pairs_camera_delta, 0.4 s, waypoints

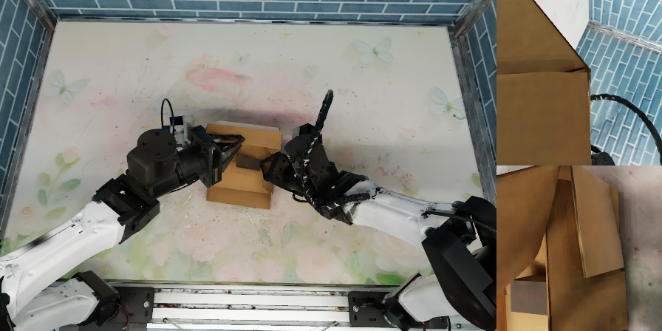R 56 5 854, -47 -19 86, 79 34 51, 45. L -20 -47 703, 78 -40 47, 6 -71 -70, 2. Camera 839, 0 -36 -93

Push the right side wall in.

R: position x=+8 y=+5 z=+4 rotation rx=-0.1 ry=-1.3 rz=-1.1 grip=+1 | L: rotation rx=-0.1 ry=+0.0 rz=+0.1 grip=-2
